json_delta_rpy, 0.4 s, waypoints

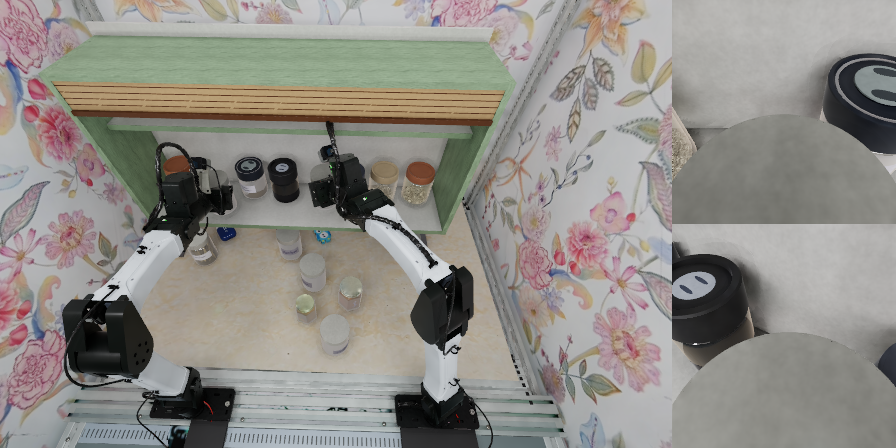R 497 -11 314, 78 41 -47, 46 -89 -1, 78. L 495 301 289, 93 -2 -37, -2 -100 1, 77. Camera -116 -58 891, 63 2 -78, 3 -100 0

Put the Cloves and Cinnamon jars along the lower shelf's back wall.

{"right": {"position": {"x": 48.2, "y": 22.0, "z": -26.0}, "rotation": {"roll": -1.7, "pitch": 2.5, "yaw": -2.1}, "grip": 0.39}, "left": {"position": {"x": 55.6, "y": 26.5, "z": 3.2}, "rotation": {"roll": 0.4, "pitch": -1.8, "yaw": 3.6}, "grip": 0.39}}
